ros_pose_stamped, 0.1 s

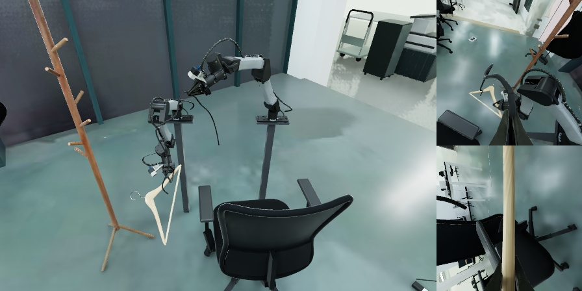R 403 -303 719, 76 26 -59, -52 -30 -80, 11. L 346 -167 1230, 34 -83 -44, -83 -49 26, 6. Camera 1544 5 1779, -81 -2 -58, -3 100 0
right_pose: {position: {x: 0.4033, y: -0.3033, z: 0.7189}, orientation: {x: -0.754, y: 0.476, z: -0.285, w: 0.352}}
right_gripper: {position: 0.0113}
left_pose: {position: {x: 0.3459, y: -0.1674, z: 1.2303}, orientation: {x: 0.768, y: -0.363, z: 0.390, w: 0.354}}
left_gripper: {position: 0.0062}

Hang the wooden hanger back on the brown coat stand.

right_pose: {position: {x: 0.4017, y: -0.2957, z: 0.7171}, orientation: {x: -0.759, y: 0.465, z: -0.284, w: 0.356}}
right_gripper: {position: 0.0000}
left_pose: {position: {x: 0.3439, y: -0.1653, z: 1.2341}, orientation: {x: 0.766, y: -0.365, z: 0.393, w: 0.354}}
left_gripper: {position: 0.0000}
